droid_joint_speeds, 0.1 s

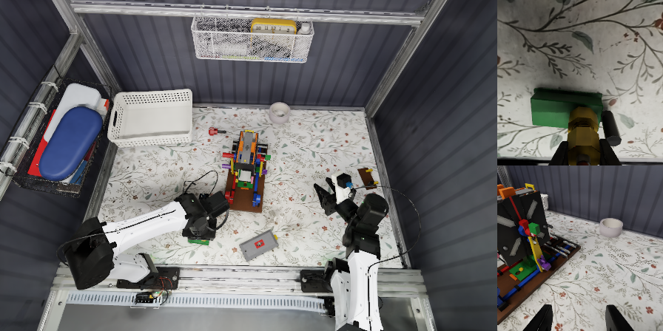R joints -18 38 21 -4 -45 -15, 270 -262 198, 84 49 -24, 50 -87 -1, 44. L joints -53 81 52 -61 -3 -51, 136 130 65, 1 2 -100, -3 -100 -2, 25. Camera -100 -15 981, 48 -1 -88, 2 -100 2

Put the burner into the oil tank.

[0.00, 0.00, 0.00, 0.00, 0.00, 0.00, 0.52, -0.03, 0.02, -0.05, 0.06, -0.03, 1.84, 1.00]
